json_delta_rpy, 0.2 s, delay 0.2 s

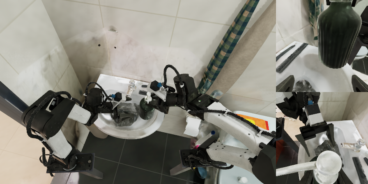R 219 -58 199, 26 83 -50, 95 -31 -2, 33. L 235 29 99, 7 -97 -22, -99 -9 5, 93. Camera -126 10 855, 51 -3 -86, -4 -100 1

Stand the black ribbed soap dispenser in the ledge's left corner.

{"right": {"grip": 0.00}, "left": {"position": {"x": -5.6, "y": -0.6, "z": 0.7}, "rotation": {"roll": -1.1, "pitch": 0.3, "yaw": -0.1}, "grip": 0.99}}
